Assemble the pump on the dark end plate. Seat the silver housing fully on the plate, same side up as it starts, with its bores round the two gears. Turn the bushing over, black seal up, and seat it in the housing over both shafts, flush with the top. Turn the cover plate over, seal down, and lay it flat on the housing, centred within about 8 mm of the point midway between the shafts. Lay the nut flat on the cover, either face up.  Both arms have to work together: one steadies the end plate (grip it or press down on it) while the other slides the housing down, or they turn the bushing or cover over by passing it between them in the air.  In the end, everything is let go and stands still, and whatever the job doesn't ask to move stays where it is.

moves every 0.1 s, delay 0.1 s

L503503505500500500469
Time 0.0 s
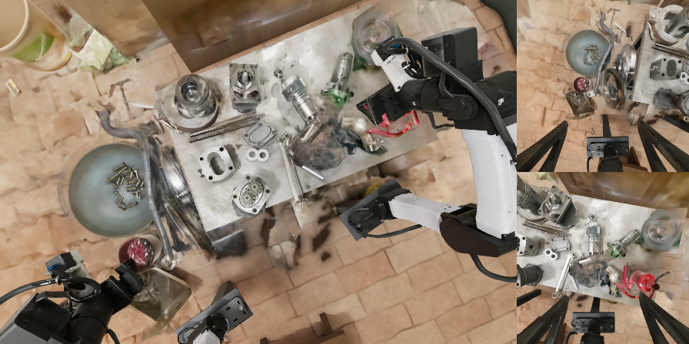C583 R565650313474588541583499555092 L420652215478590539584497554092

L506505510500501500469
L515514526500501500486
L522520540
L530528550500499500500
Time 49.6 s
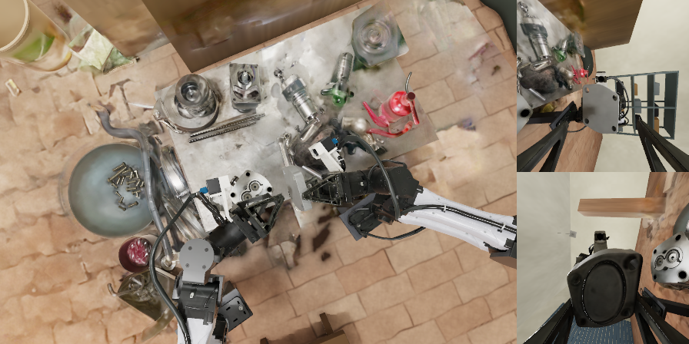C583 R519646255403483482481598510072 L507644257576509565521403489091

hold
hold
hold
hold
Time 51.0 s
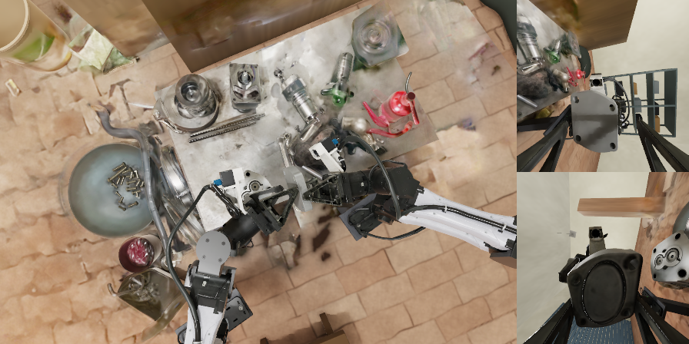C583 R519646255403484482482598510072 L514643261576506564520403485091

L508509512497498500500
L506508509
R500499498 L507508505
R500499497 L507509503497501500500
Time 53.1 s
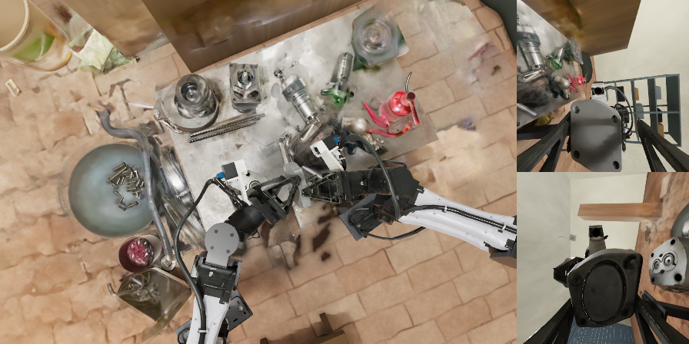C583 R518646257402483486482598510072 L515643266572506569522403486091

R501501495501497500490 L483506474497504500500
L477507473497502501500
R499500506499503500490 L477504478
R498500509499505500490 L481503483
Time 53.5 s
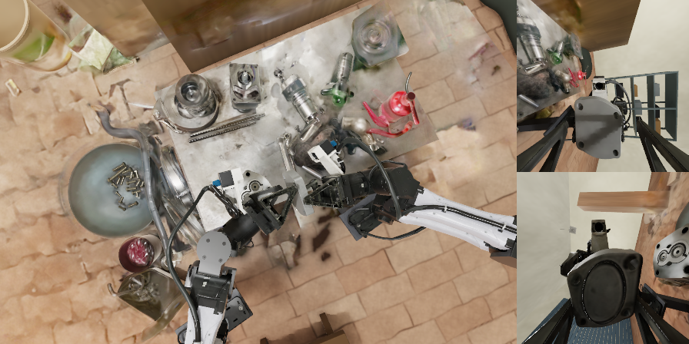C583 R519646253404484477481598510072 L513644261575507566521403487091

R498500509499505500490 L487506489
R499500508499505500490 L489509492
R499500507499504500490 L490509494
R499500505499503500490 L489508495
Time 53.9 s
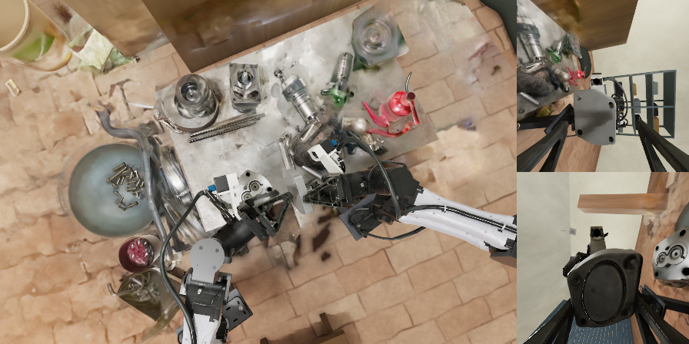C583 R519646254404483480481598510072 L511642258576506565520403486091

R500500503 L489508495
L489508495
L493505496
L496502498
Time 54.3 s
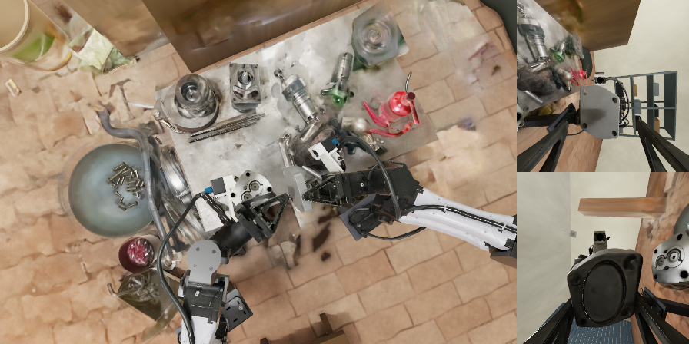C583 R519646255403483482481598510072 L509644257575507566520403487091

L498502499
L499502500
hold
hold
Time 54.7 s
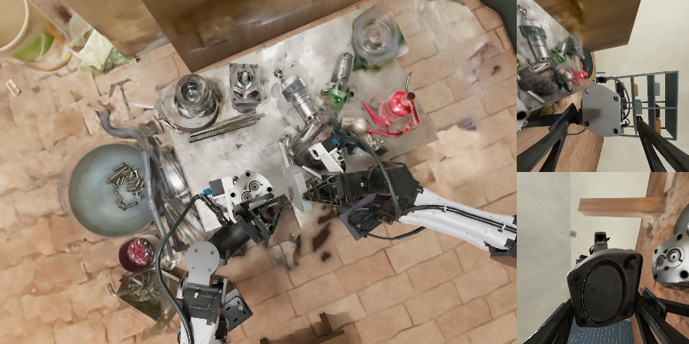C583 R519646255403483482481598510072 L509644257575507566521403487091

hold
L502500502
L504501504
L510502510499501500500
L514504517
L519503522
L521494523
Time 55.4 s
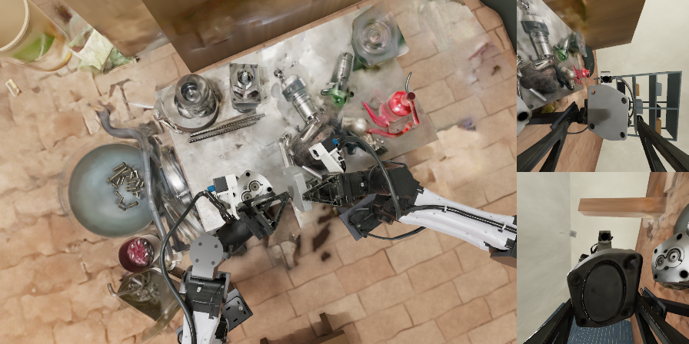C583 R519646255403483482481598510072 L511648259576510564522403490091

L517487521504499499500
L513487518504499499500
L508488514503498499500
L508490510
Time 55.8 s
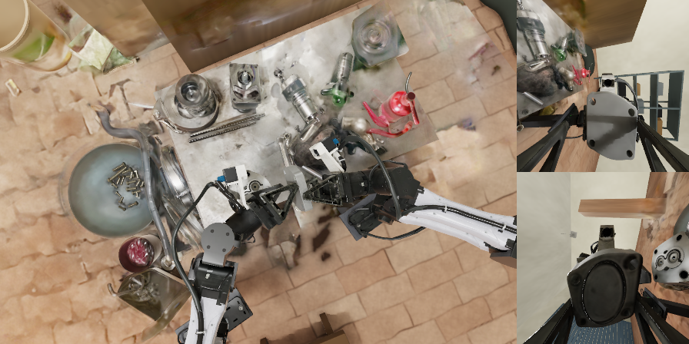C583 R519646256403483483481598510072 L515648263576510564522403489091

R499502499 L508490508
R499502499 L508491507
R499502498 L508491507
R499502499 L508491507
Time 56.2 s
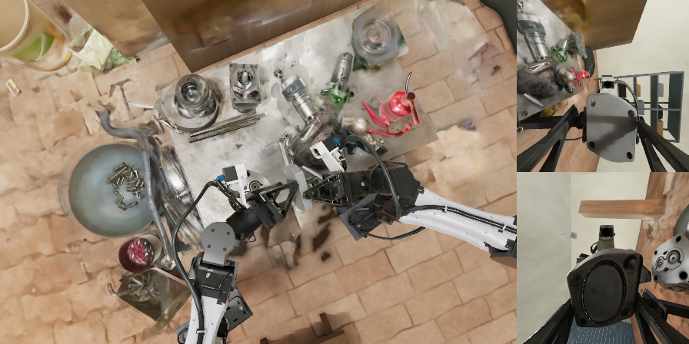C583 R519646256403483484481598510072 L515648264575510565522403489091

R499502498 L508493505
R499502496 L508495501
R500502494501497499490 L507496499
R500501495 L503496499
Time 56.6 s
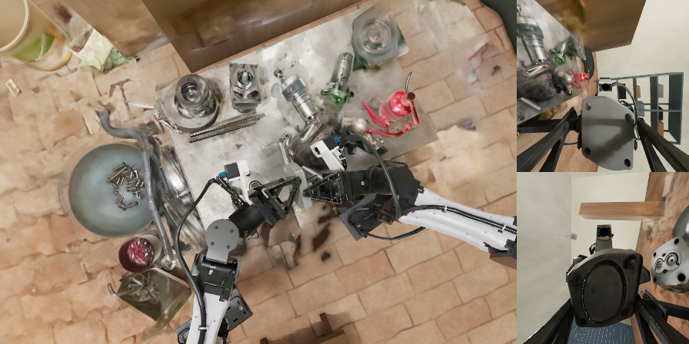C583 R519646256403483483481598509072 L517647265575509566522403488091

L496497502
R500497502 L495497502
R500497502 L496499501
R500497503 L497500500
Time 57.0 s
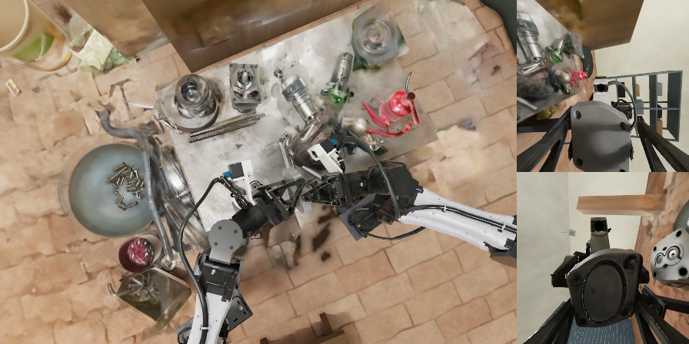C583 R519647254403484480482598509072 L518646265576509565522403488091

R500497504 L497500500
R501497503 L498500500
R501497503
R501497502
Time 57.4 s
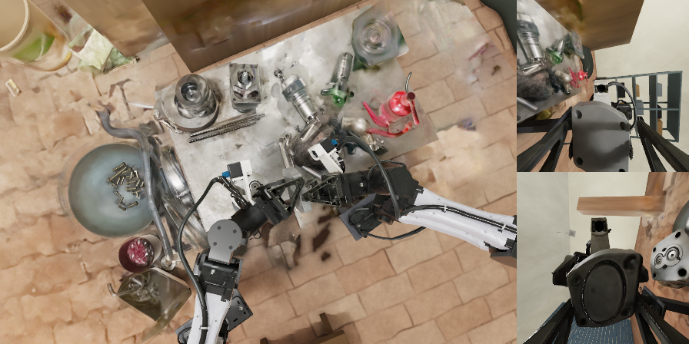C583 R519647255403484481482598510072 L517646265575508565522403488091

hold
hold
L499500500500500500460
L499500500500500500460
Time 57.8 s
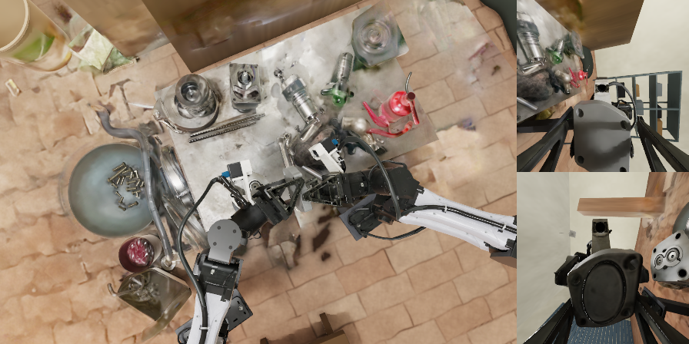C583 R519646255403484482482598510072 L517646265575509565522403488082

L500500499500500500460
L500499499500500500460
L500499499500500500460
hold
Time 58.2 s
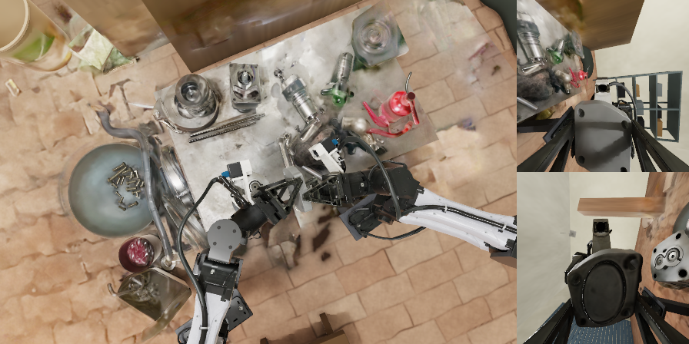C583 R519646255403484482482598510072 L517646265575509565522403488073

R500499500500499501521
R500499500500500501521
R500500500500500500518 L498499500
R499507502 L497498500
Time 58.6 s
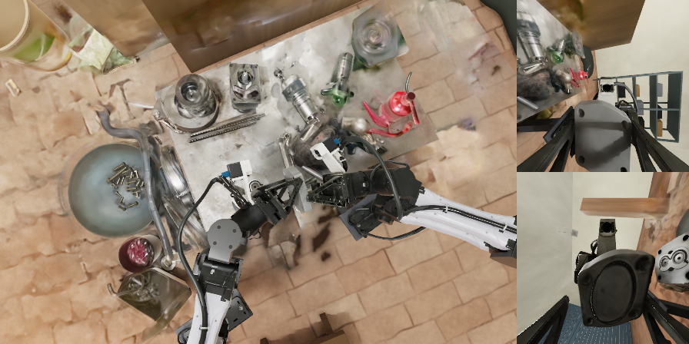C583 R519644255404481481479597511091 L517647265575509565522403488073

R505509503 L493498497
R511509504 L491498493501500501490
R521515504502498496500 L485499487501503507490
R528521504505495495500 L478501483502505513490
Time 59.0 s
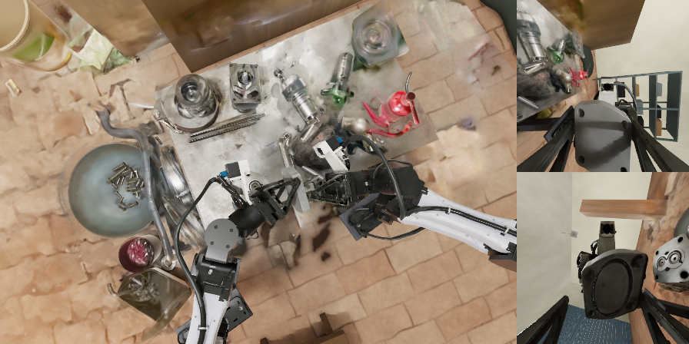C583 R521644256403482483480597512092 L516647264576510564522403490073

R529533502512491491500 L475501485505509523490
R525552498517485484500 L480488485512515529490
R518558494519481481460 L484476487519522533490
R516551489522479484460 L486478493522526536490
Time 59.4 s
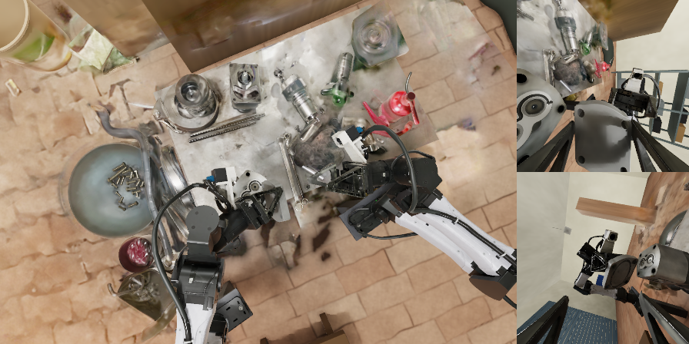C583 R530647262402488483484596524092 L506656260574534558540408504073

R513535487523479491467 L486492497520529541490
R511517489527481499484 L485501499519531544490
R508511492528483503493 L482505503519532547490
R506511496528485504500 L478508506519532550490
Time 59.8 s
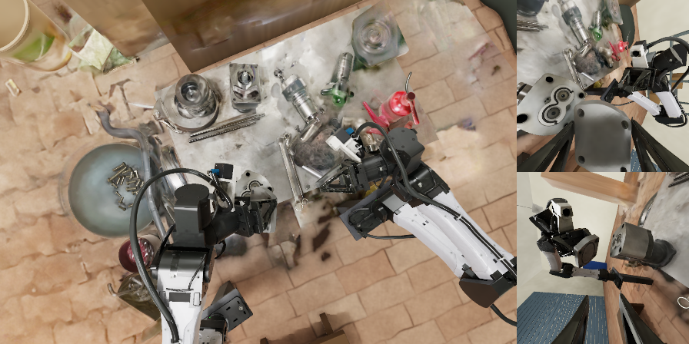C583 R535663261407515468504595532037 L500655255567563538572433484073

R505514500530486504500 L476515507517531550490
R505516503532486503500 L478521505513531550490
R505524506538483501500 L482521504510525543490
R505532507543481497500 L484519504508520535490
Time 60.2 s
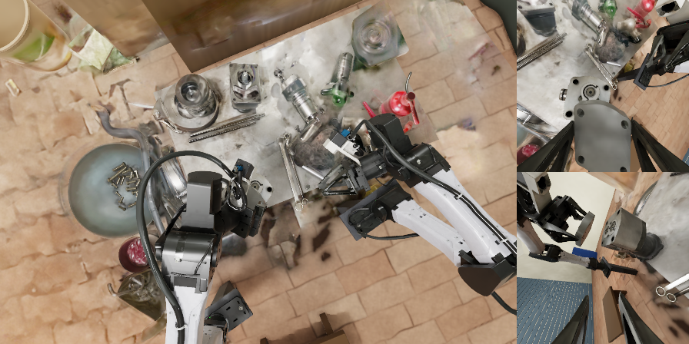C583 R537667260412526460506589545037 L494659255545584530586470458073

R507543509547478493500 L488510503505513523490
R509550509548477488500 L492505501503508514490
R510557508546476482500 L497503500501505508490
R512560508544477479500 L501502500500504504490
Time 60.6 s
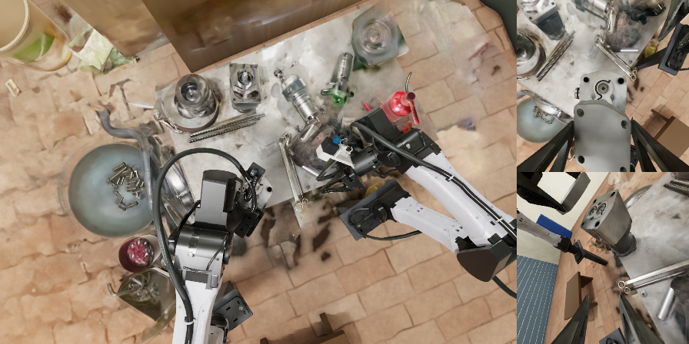C583 R539680263425554462498556583037 L489663256525592531583496444073

R511564510542479478500 L503501500500503503490
R512570509539482476500 L503501500500503502490
R514571504530487477500 L502500500
R515566502523491479500
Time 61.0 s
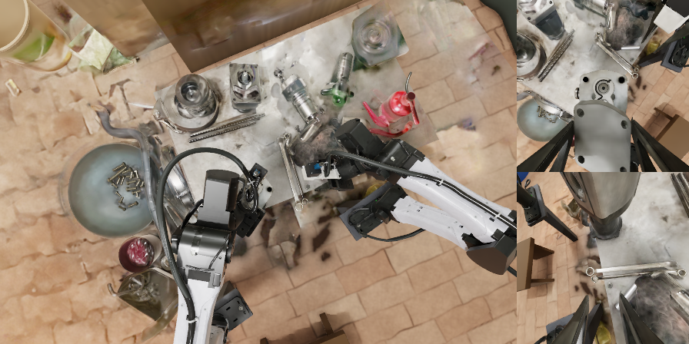C583 R538693267441577477484516597037 L490664256523593530582498442073

R515550500513496484500
R515538497505499487500
R513526495501500491500
R511521493498500493500
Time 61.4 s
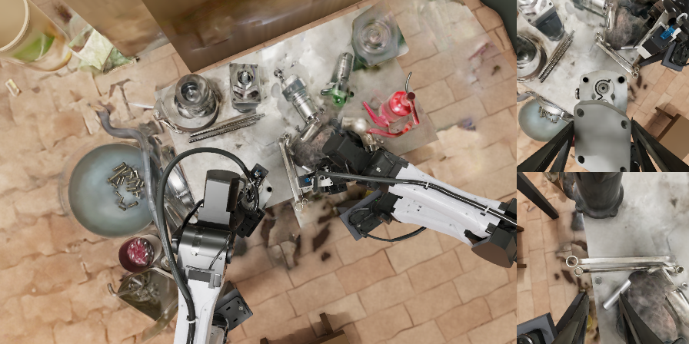C583 R539706270453588493478495597037 L490664256523593530581499441073

R510519491496500494500
R509518490495499494500
R509518489495499495500
R509517489495499495500
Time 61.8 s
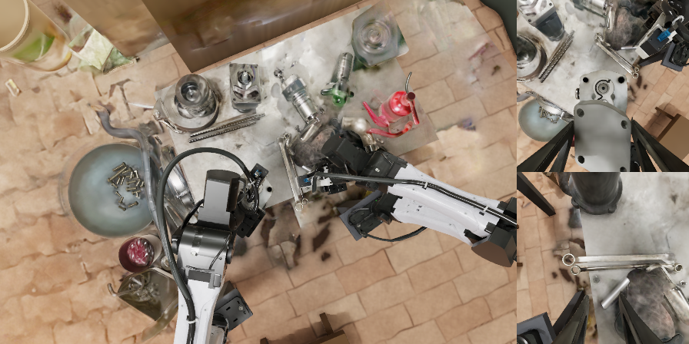C583 R540707270455589495478495597037 L490664256523593530581499441073

R507513491496499497500
R504507494497500498500
R501503496
R500501497
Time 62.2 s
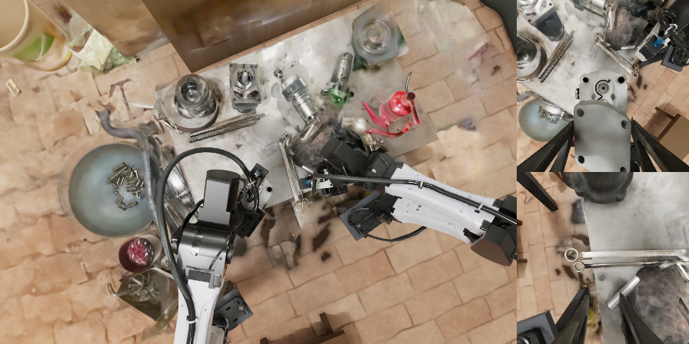C583 R542711268458590492477498597037 L490664256523593530581499441073

R500501498
hold
hold
hold
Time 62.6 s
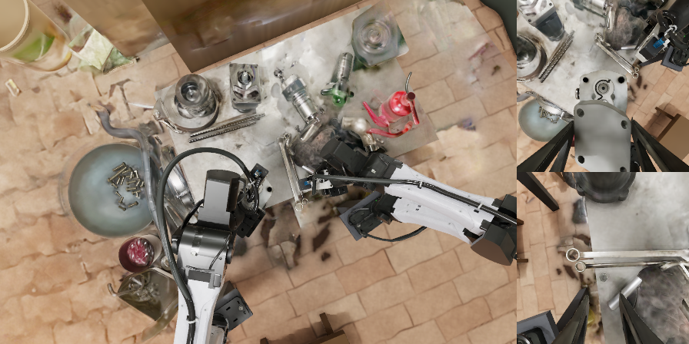C583 R542711268458590491477499597037 L490664256523593530581499441073

hold
R499502499 L503501502
R498504498 L505503504
R495512496 L510508511
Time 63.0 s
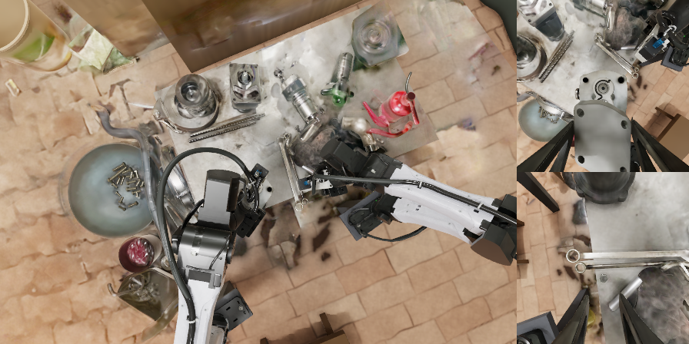C583 R542711267458590491478499597037 L490664256523593530581499441073

R493518496 L514512519500500501490
R496523496 L515515523
R499524498 L514517523501500501490
R501521500 L508514517
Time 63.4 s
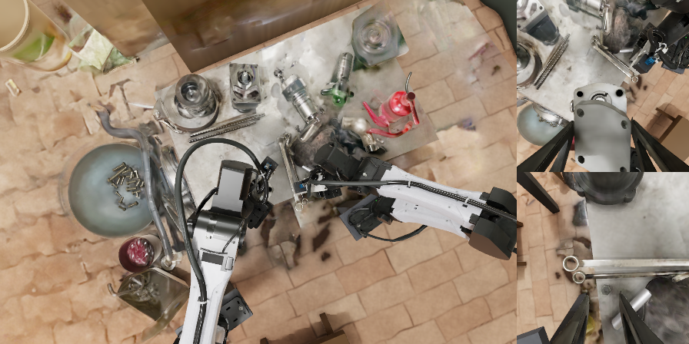C583 R539716266456589490476499597037 L494667260523593528579499439073

R502517501 L505510512
R502513502 L501505507
R502510502 L500504504
R502507503 L500504502
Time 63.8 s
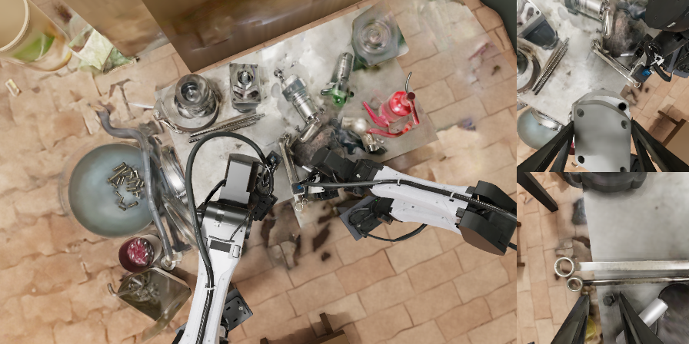C583 R538722265457590489477500597037 L497671264523593529579499439073

R503506502 L499504502
R504506502502500497500 L499504502
R505506501501500497500 L499504502
R505506501501500497500 L499505501
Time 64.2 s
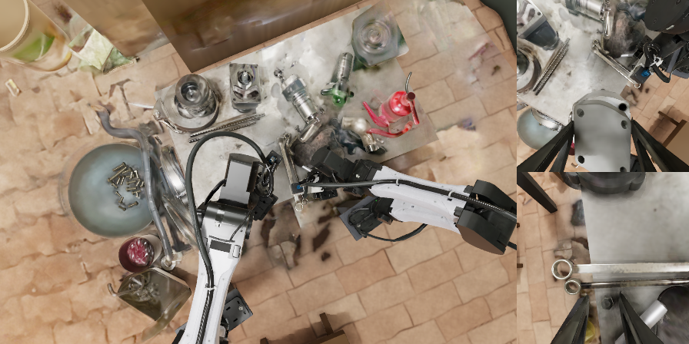C583 R538723265456589490477500597037 L497671264523593530579500439073

R505506501501500497500 L499505500
R505506501501500497500 L500506499
R506506501501500497500 L500504498
R506506501501500497500 L500503499
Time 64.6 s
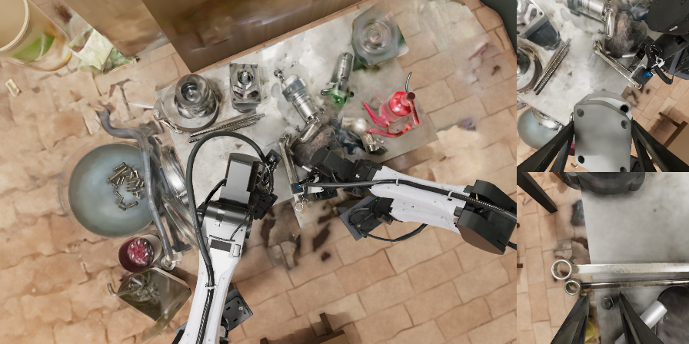C583 R538723266456589490477499597037 L497671265523593530580500440073

R506506501501500497500
R505506501501500497500
R505506501501500497500
R506506501501500497500
R506506501501500497500
R506506501501500497500
R506505501501500497500 L499501500
R506504501501500497500
R506503501501500497463 L499503500
R505502501501500497463 L498503501501499500490
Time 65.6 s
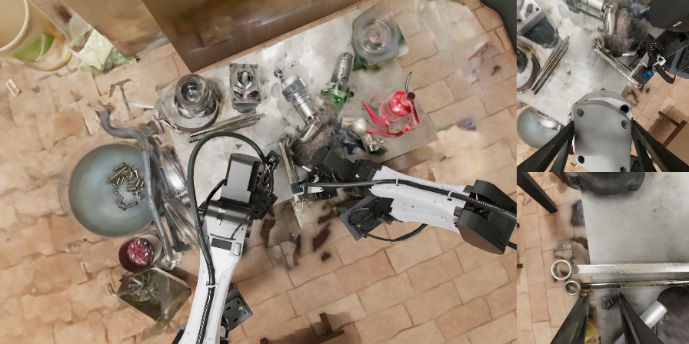C583 R538723265455589489477500597027 L497672264523593529580500440073

R505502503502501497485 L498503500501499500520
R505501504502501497485 L498503498500499500520
R505500504502501497485 L498502496499499500517
R504499504502501497490 L498499496
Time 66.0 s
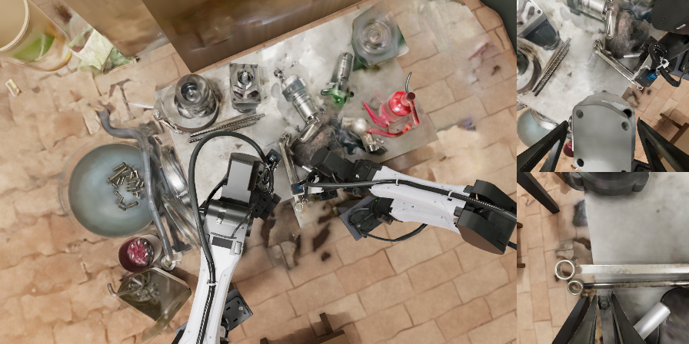C583 R538723265456589488476501597016 L497673266523592531580500440091

R503492504502501498490 L498493496
R504484504502501498490 L498488496
R501463503502501499490 L493476493499501500500
R493443505502502502490 L489464494500503498500
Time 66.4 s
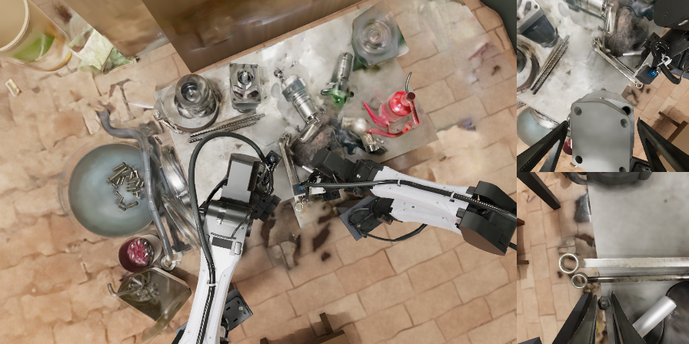C583 R540723264459590488477503597016 L497673264522593529580500440091

R478419508503503507490 L472467490499507496500
R472408506501503508490 L456477486497510494500
R467407502500504507490 L441497485496512494500
R463410499499504507490 L437507487499514493500
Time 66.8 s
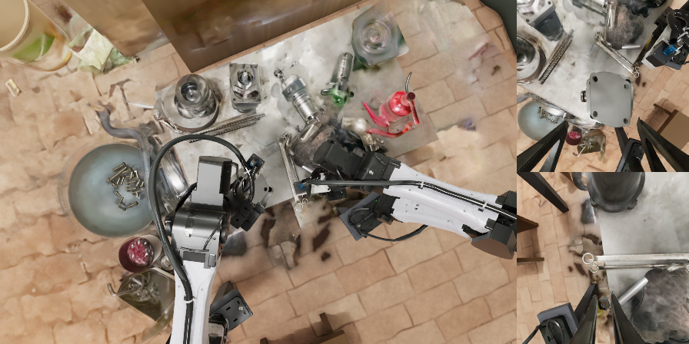C583 R539701263464592485478507597016 L485663259525594525579495439091

R456417496498504506490 L439524491500513495500
R452422496498504505490 L442537493500512496500
R443430496500503505490 L450546503503508499500
R438437496502502504490 L455552510505504501500
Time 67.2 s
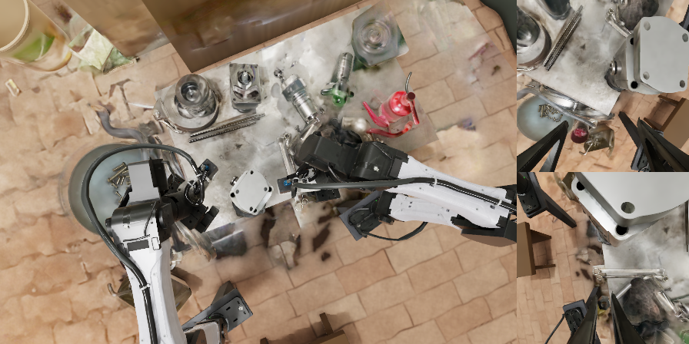C583 R528679261462591483479509597016 L464671258530593521576490436091

R434455498505501504490 L467557514503500502500
R433468500507500504490 L476559516502496503500
R448485503508499503490 L488549513500495503500
R460494505508499503490 L494541507497494502500
